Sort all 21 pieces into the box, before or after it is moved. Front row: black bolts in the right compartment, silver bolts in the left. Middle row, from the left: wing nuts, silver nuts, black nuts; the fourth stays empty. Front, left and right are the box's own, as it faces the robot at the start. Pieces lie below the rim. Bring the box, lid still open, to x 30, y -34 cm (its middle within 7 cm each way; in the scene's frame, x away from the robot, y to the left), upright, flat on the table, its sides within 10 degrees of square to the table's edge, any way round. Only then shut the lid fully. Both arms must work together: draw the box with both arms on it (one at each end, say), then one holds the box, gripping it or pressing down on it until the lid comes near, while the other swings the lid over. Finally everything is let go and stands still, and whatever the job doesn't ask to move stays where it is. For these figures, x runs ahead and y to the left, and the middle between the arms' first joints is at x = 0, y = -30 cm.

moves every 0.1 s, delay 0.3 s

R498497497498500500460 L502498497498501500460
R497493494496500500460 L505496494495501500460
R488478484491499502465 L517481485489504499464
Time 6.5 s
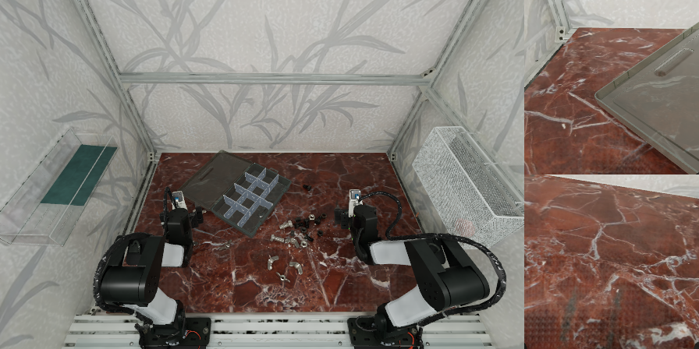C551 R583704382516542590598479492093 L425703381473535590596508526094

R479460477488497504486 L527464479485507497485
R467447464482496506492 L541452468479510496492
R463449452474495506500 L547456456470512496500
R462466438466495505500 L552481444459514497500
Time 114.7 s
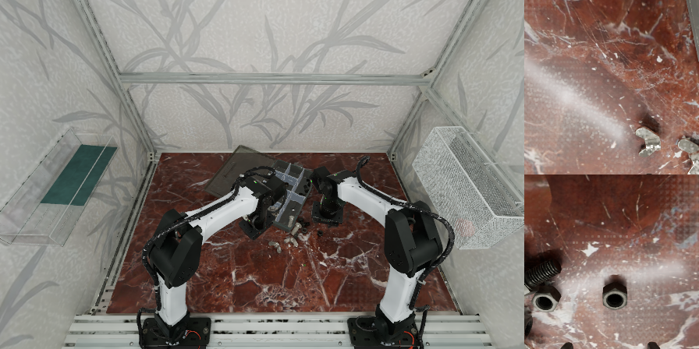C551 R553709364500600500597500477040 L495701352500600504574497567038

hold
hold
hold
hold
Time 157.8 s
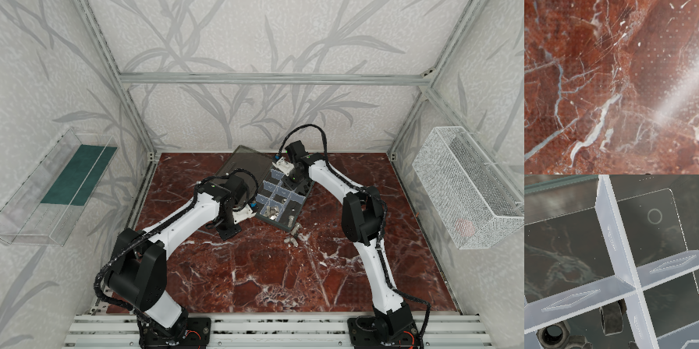C551 R528711415483590540569482570018 L473699352500599511548510413037

R571495432487528506521 L561507500495563505500
R570504428486529505512 L560508498495563505500
R567503424485529504500 L558509497495562505500
R566500422486528504500 L556509495494561504500
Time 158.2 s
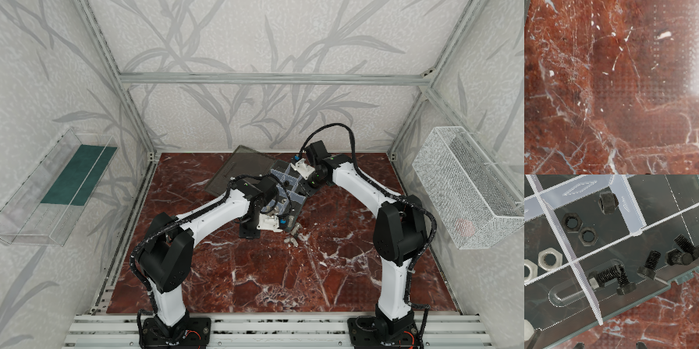C551 R544696394487592537580488558033 L492701353500600508492508401037

R565499422486528503500 L556509494494561504500
R563502424487527502500 L551509494494557504500
R558504426487526502500 L545510492494553504500
R541508446489519501500 L528512491494538504500
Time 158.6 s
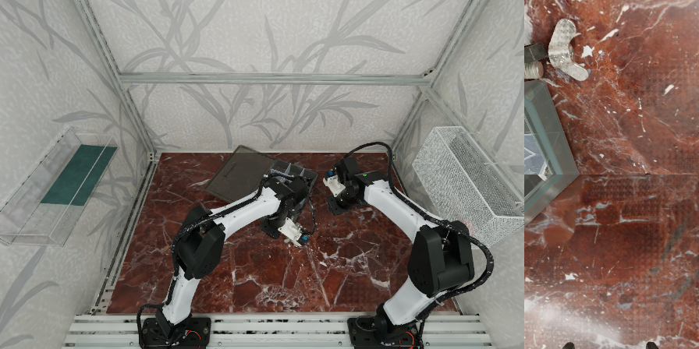C551 R566696371494596528594496533039 L513703354500600507437505423037

R526510465491513501500 L515515491494526503500
R511511482492506501500 L502512490494515503500
R504510487493503501500 L500509493495508502500
R502508489494502501500 L501506494496505501500
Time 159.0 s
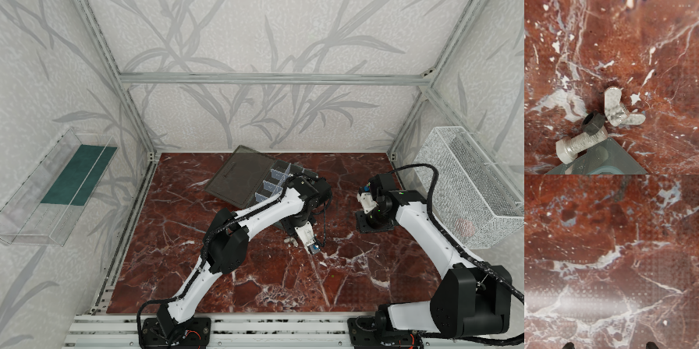C551 R584695353499597523600499508039 L528705355501600505409503459037

R502508489495502501500 L502506494496503501500
R502508489495501501500 L502506494496503501500
R502508489495501501500 L502506494496502501500
R501506491496501501500 L500506494496502501500
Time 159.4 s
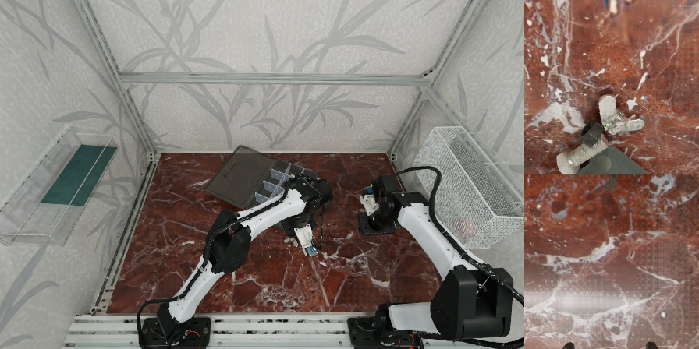C551 R585696352500598521600499506039 L528706354500600504406501467037

R500503494497500501500 L500504495
R500502497 L500501497
hold
hold
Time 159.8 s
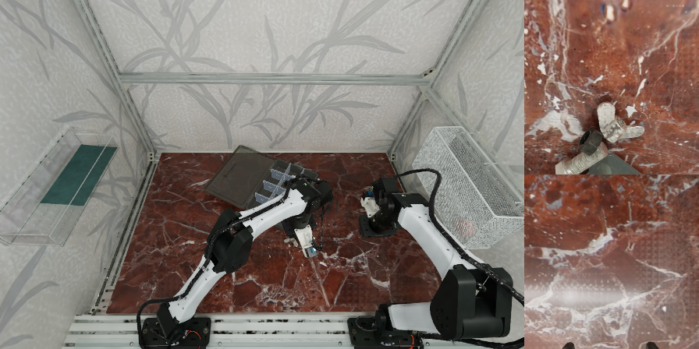C551 R585698350499598518600500505039 L528708353499600501405500468037

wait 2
L502505500502497499500
L504510499502495498500
L504518497502493497500
L504520498503492497500
L504521500503493497500
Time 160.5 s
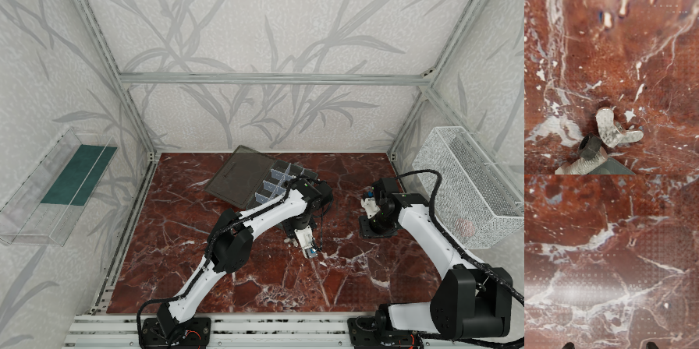C551 R585698349499599517600501504039 L528709352499600500405499469037

L505520503503495497500
L505515505503496497500
L503514505503496497500
L502513504502497498500
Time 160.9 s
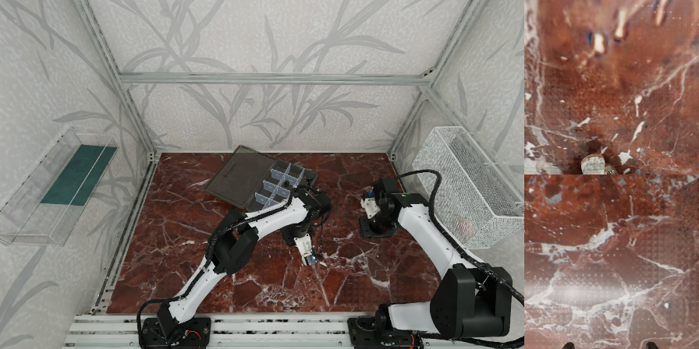C551 R585698349499599517600501504039 L528718350497600498406497465037

L500514502501497499500
L500509503502497499500
L499509502
L498507501
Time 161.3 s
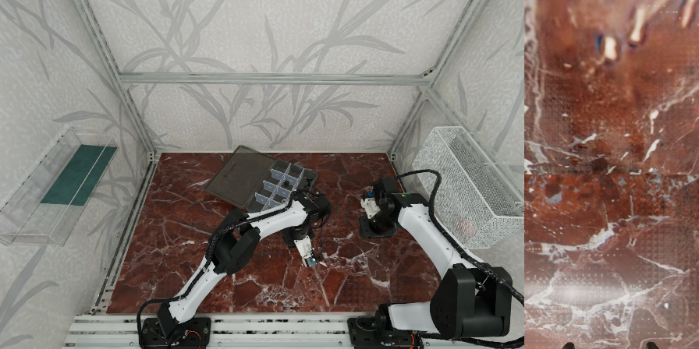C551 R585698349499599517600501504039 L529721350499600500407499464037

L498505501
L498504501500497501490
L497503501500498501490
L498501501500498501467
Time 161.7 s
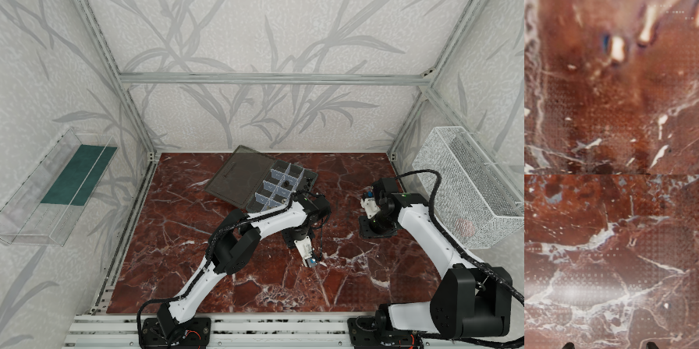C551 R585698349499599517600501505039 L529723351500600500407500464037

L497500500500499501472
L497487501501499501486
L498474501501499500486
L494447505503492500486
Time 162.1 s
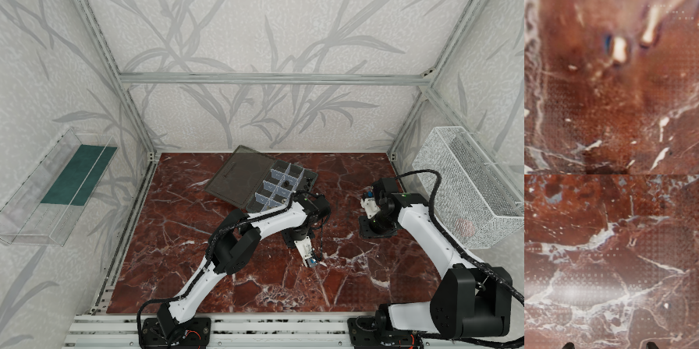C551 R585698349499599517600501505039 L529723351500600500407500463015

L492422510505486500490
L484418524509469501490
L473425534511454503490
L465451545513440501490
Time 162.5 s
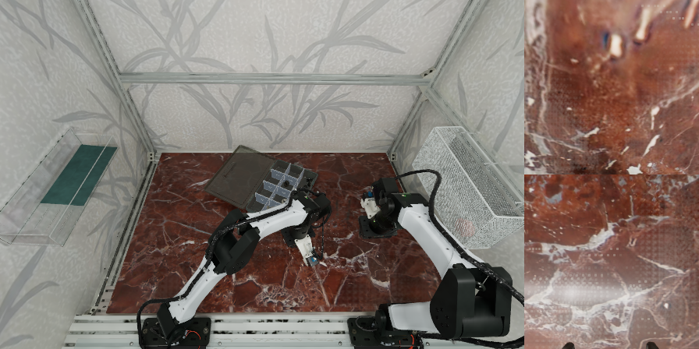C551 R585698349499599517600501505039 L529718351499600500408499460015

L461475555515431499490
L458500555515429499490
L462507554517429497490
L467505551519434493490
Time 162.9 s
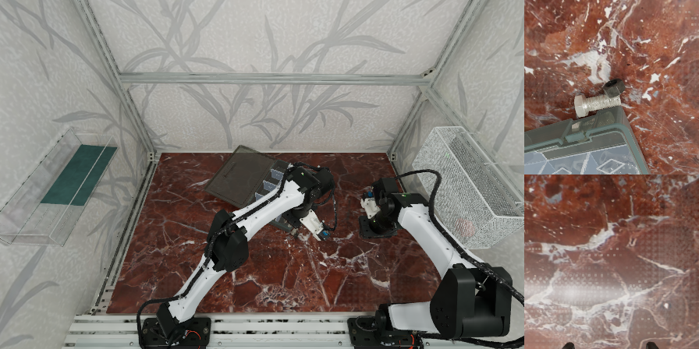C551 R585698349499599517600501505039 L527696362502599513433511427015

L472502551521438490490
L480503541518454492490
L488500532515468493490
L494500520511482496490
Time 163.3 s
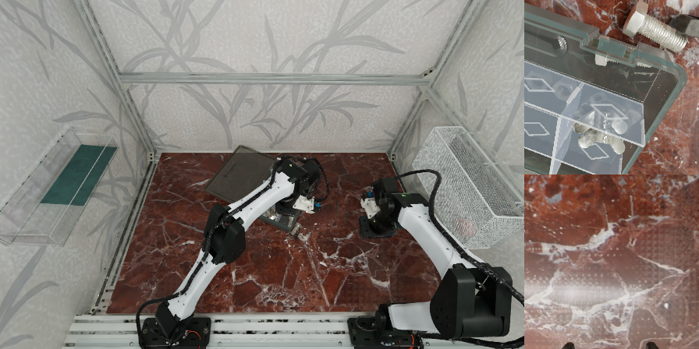C551 R585698349499599517600501505039 L516699376490597522491521403015

L496500513507490498490
L497496511506494499490
L498492511506496499490
L498492510506497500490
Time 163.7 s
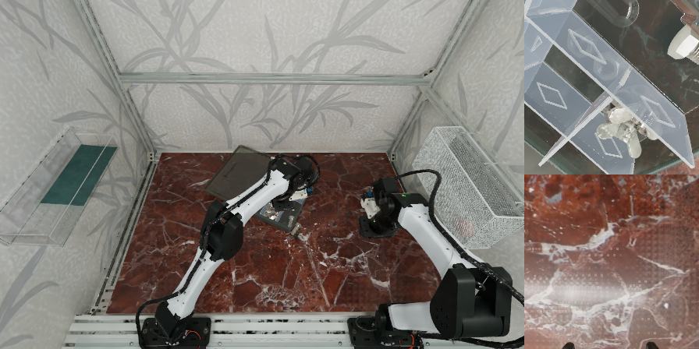C551 R585698349499599517600501505039 L512701383487595528523530407015

L498492510505498500490
L499493508505499500490
L500494506504499499490
L500494505
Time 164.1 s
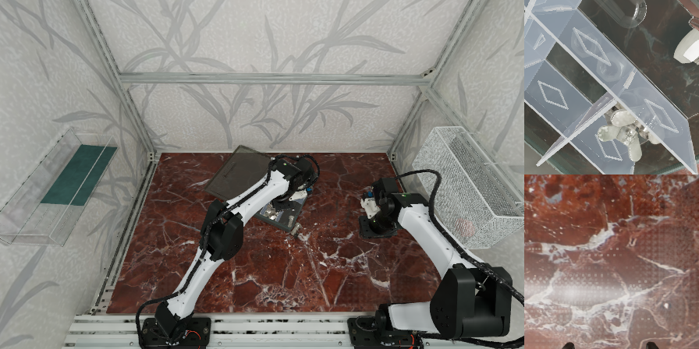C551 R585698349499599517600501505039 L512702384486595529525532409015

L500495502
L499496501
L499496500
L499496500
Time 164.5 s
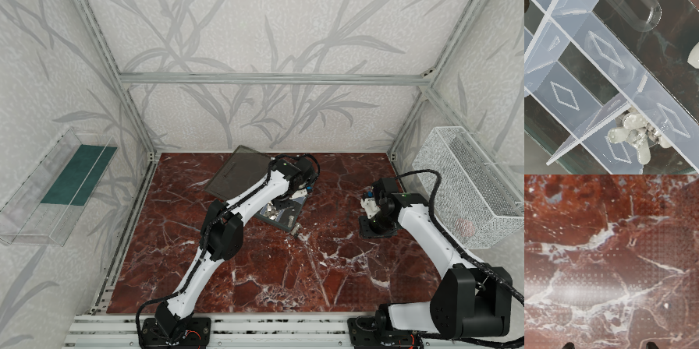C551 R585698349499599517600501505039 L512701385486594532526535410015

L499496500
L499497500
L500497499
L500497499
L500497499
L500497499
L500497499
L500498499
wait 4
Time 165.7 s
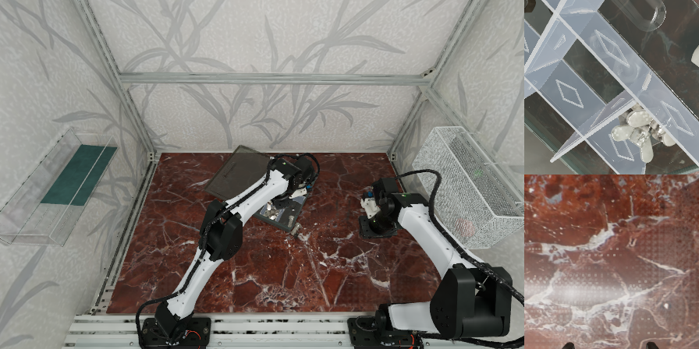C551 R585698349499599517600501505039 L512700386486593533527536410015

L500500499499495498490
L500499499500491495490
L497496498500474485490
L495493496500459476490
L492495496499448471490
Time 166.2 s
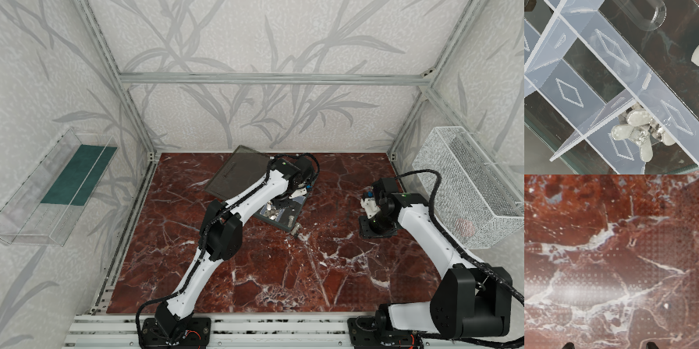C551 R585698349499599517600501505039 L512700385486593533528536411015

L493497498499443469490
L499501499500455475490
L503504499499468481490
L508510501500482488490
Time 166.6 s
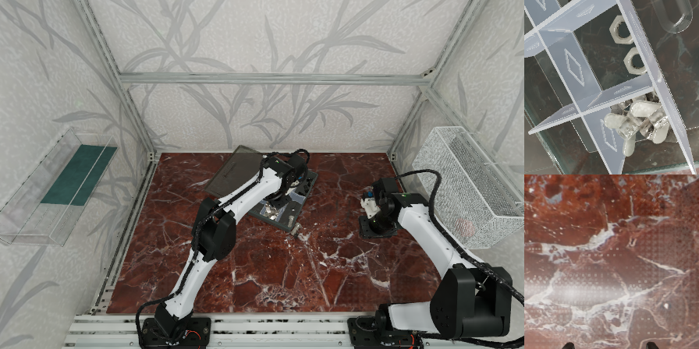C551 R585698349499599517600501505039 L508699384491595529564527428015

L508515502500491492490
L507526502499496496490
L506535501498498498490
L506532502
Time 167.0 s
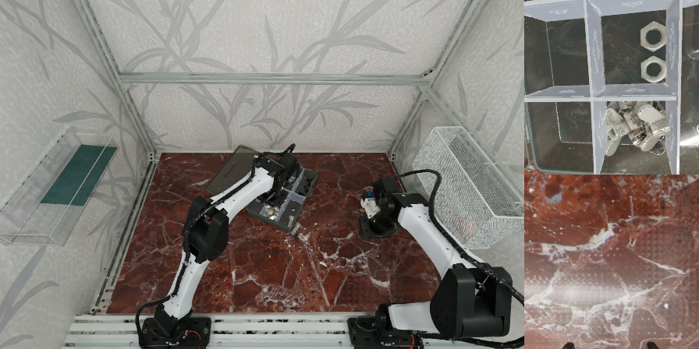C551 R585698349499599517600501505039 L506700384498596527587515453015

L506529503
L506524503
L505522503
L504522501
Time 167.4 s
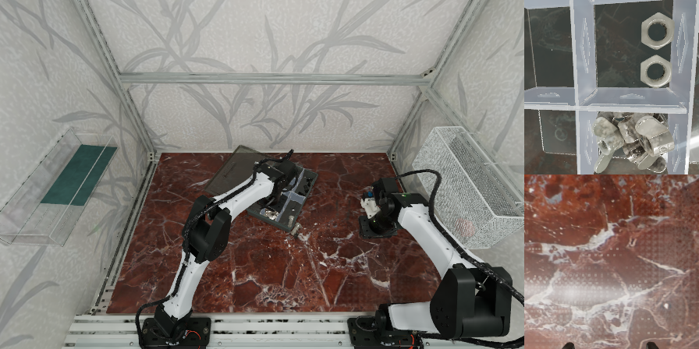C551 R585698349499599517600501505039 L506707383498597526588514455015

L504524501
L504524501
L504524501
L504523501497500501514
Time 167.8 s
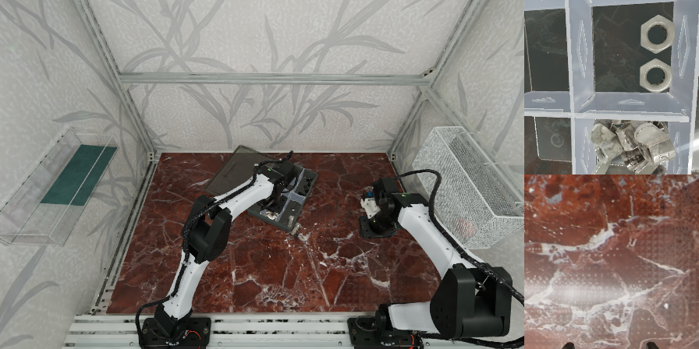C551 R585698349499599517600501505039 L506708383499596527589513455015

L504523501497500501506
L504524501497500501506
L502522498496501502500
R496500501500499500500 L500503496496501502500
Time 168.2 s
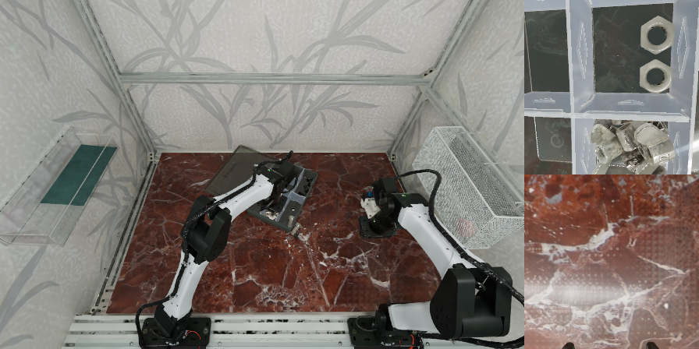C551 R585698349499599517600501505039 L507708384500596528589513456020

R493501501501497501500 L499482497
R478503504502489502500 L497453496500501500500
R464506507503481504500 L496432496502501498500
R443510509504470505500 L480443486501503499500
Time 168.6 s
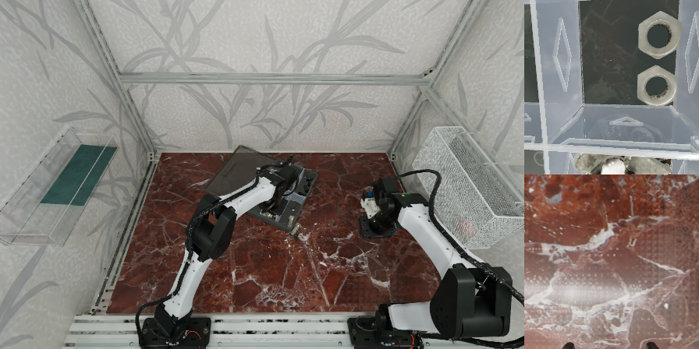C551 R585698349499599517600501505039 L507714384498597525589513455021

R431514511505464507500 L464456476500505500500
R423515511507460507500 L440470461499508502518
R421515512510459508500 L428478456499510502518
R419510515513459508500 L426482456500512501510
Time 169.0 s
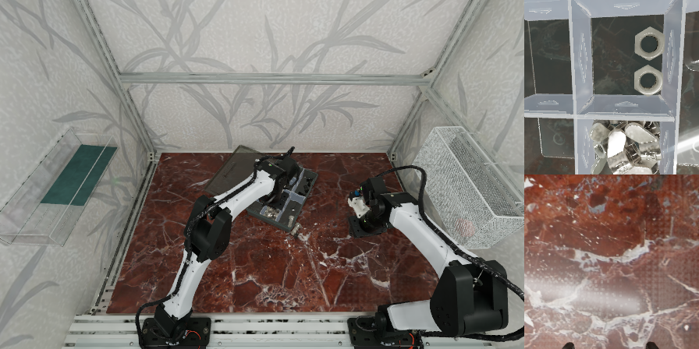C551 R575699352493598519597502524039 L506704383500597525588512455021

R419505519516460509500 L430483459501513500500
R427503518516464508500 L438485464502513500500
R433499519516468509500 L443488466501513500500
R454500511511477507500 L461494477500511501500
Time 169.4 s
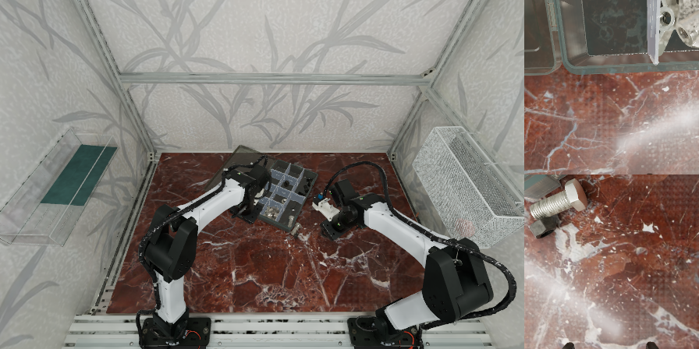C551 R552705355479596520579505561039 L481701367496598519586513450039

R471504503506485504500 L476499485498509501500
R484502499503491503500 L492500494499508501500
R489501498502494502500 L498498496499506500500
R491500497501496502500 L500495498501505500500
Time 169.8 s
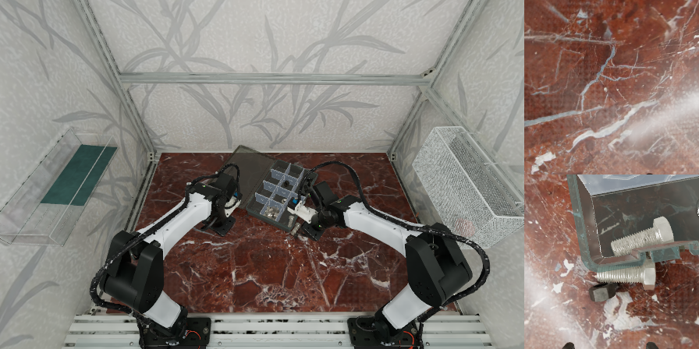C551 R535708359469592522559501581039 L463700357497598518583512445039

R492501496500496502500 L500494499501504500500
R492501496500497502500 L500494499501503500500
R492501496500497502500 L500494498
R494501496500497502500 L500494498
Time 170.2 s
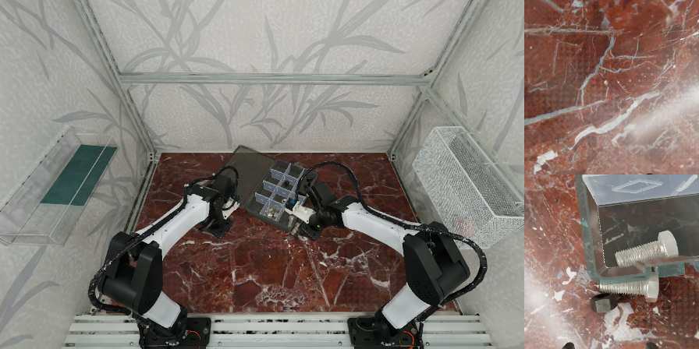C551 R534708360467592523556499583039 L462701356497599516580512442039

R497502496 L500494498
R499502497 L500495498
R501503497 L499497498
R501503497
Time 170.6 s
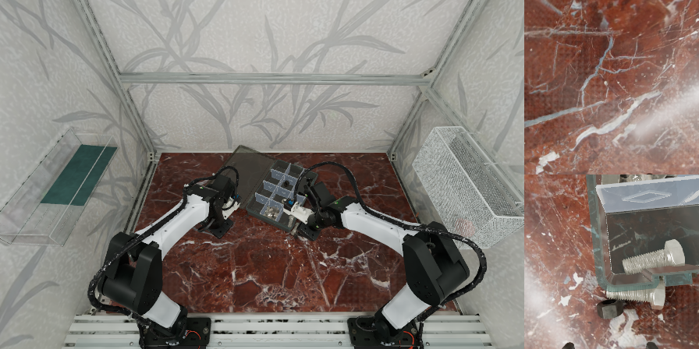C551 R532707360465591523554499584039 L462700356497599517579512440039

R502502498
hold
hold
hold
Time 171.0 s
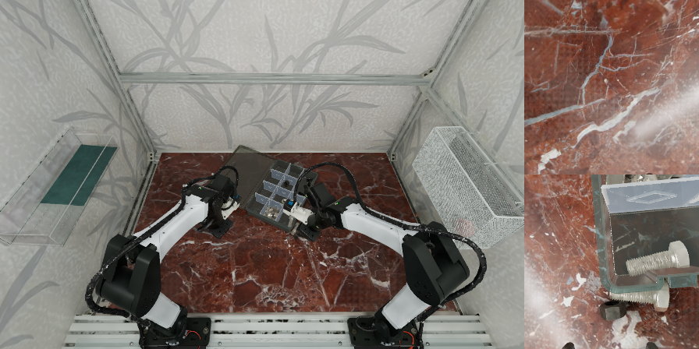C551 R532708359464591522553500585039 L461700355498599517579512440039

hold
R499507502500502500500
R498514504501503500500
R497524504500504500500
R496530505500505500500
R497527506501504500500
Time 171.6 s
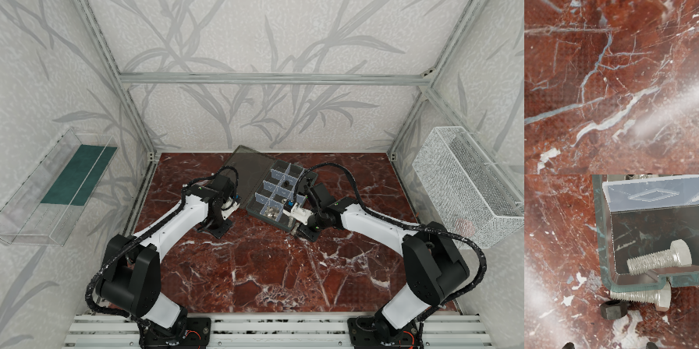C551 R532709359464591522553500585039 L461700355497599517579512440039

R498522507502504500500
R498515508503503500500
R499513508503503500500
R499512506502503500500
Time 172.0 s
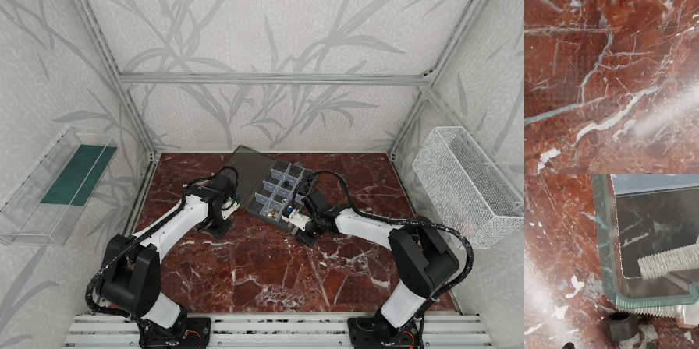C551 R531718358465592520554502584039 L461700355497599517579512440039

R500511505501503499500
R501508505501503499500
R501505504501503499500
R502504503501503499500
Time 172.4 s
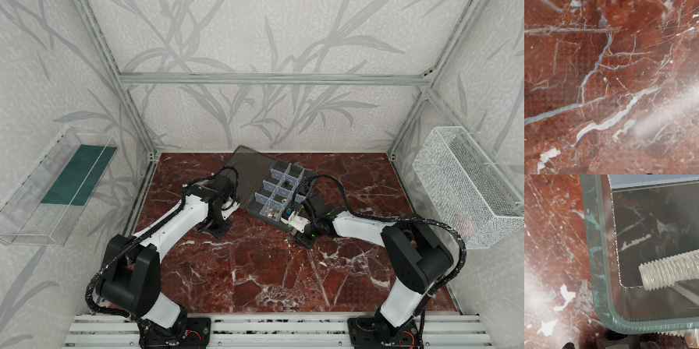C551 R531722359465591522554501584039 L461700355497599517579512440039

R502503502500503499500
R503503501500503498494
R503503501500503498494
R503502500499502498475
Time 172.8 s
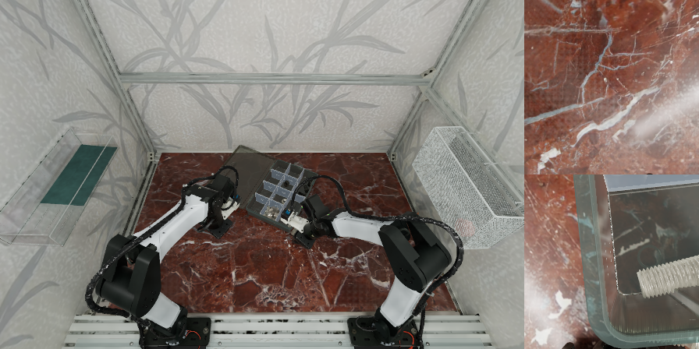C551 R530723360464591523554501584039 L461700355498599517579512440039

R503501498499502498478
R502485500499501499488
R500469502501500500489
R501443504501500500489
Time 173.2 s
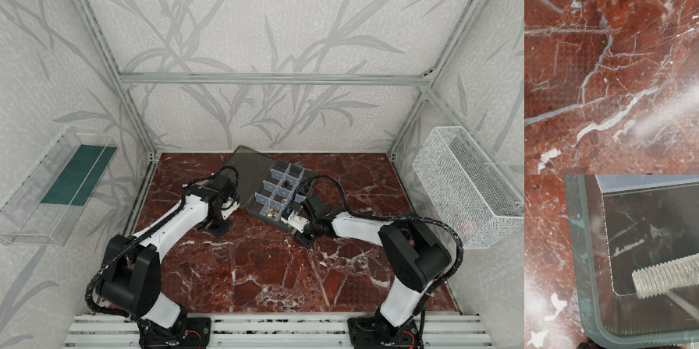C551 R531723360465591524556500583024 L461699355498599517579512440039

R499416509503499502490
R495417536504497503490
R495434556502495503490
R497467575500492501490
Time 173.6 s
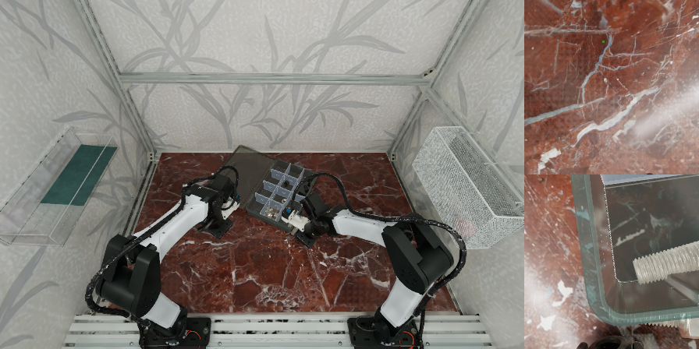C551 R531718360467592521556501583024 L461699355498599517579512440039

R500494583497491500490
R498501582498489501490
R494495581500488503490
R494488562501489504490
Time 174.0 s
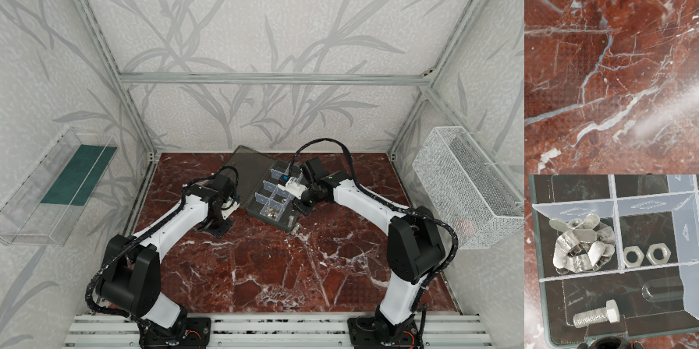C551 R527699382463589527555497583024 L461699355498599517579512440039

R496487543501490503490
R500497513497492501490
R502504501495494500490
R504505493494496500490
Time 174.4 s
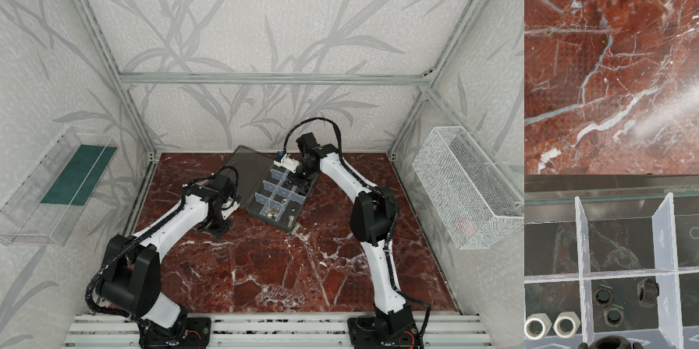C551 R525702411461588526550496586024 L461699355498599517579512440039

R503498495497497502490
R502492497499497503490
R501488499501497503490
R501488499501497503490
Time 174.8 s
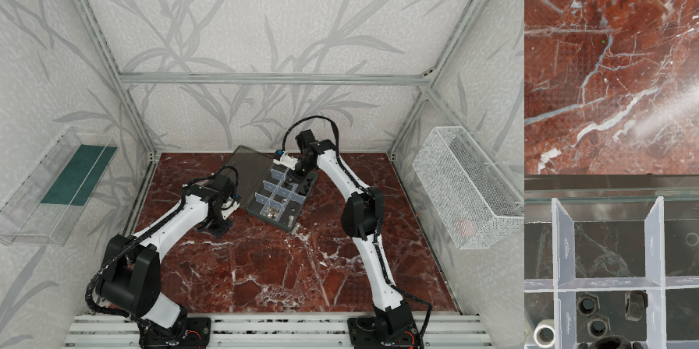C551 R526705414462590521547499588024 L461699355498599517579512440039

R501488499501498503490
R501488499501498502490
R501488500
R501489501
